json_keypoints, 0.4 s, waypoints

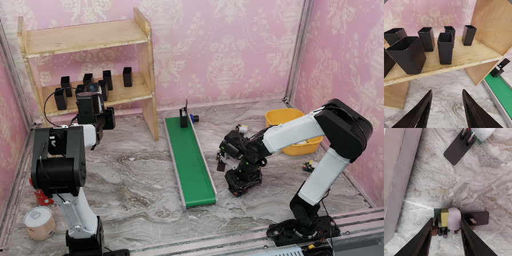R 199 -163 20, 33 7 -94, 33 -94 5, 50. L 432 256 211, 93 -12 -34, -12 -99 2, 56. Camera -587 152 852, 80 -16 -58, -20 -98 0
{"right": {"points": [159.6, -170.9, 133.5, 187.0, -129.9, 18.7, 210.1, -195.7, 22.0]}, "left": {"points": [320.4, 269.9, 252.1, 427.9, 218.3, 212.1, 436.8, 293.5, 210.7]}}

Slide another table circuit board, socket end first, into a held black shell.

{"right": {"points": [159.7, -171.0, 133.5, 188.1, -133.0, 18.9, 209.1, -192.7, 21.7]}, "left": {"points": [336.1, 270.4, 271.3, 446.4, 217.1, 242.1, 456.4, 292.7, 241.8]}}
